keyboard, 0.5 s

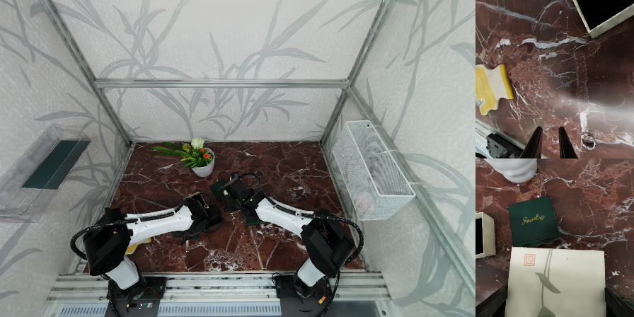R -4 803 434, -21 79 58, 96 4 29, 87. L -226 828 297, -47 86 21, 88 47 4, 17. Camera 905, 0 77 63, 100 0 0

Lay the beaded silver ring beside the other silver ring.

R> x3 L> a2 f5 w70 i6 q13 l11
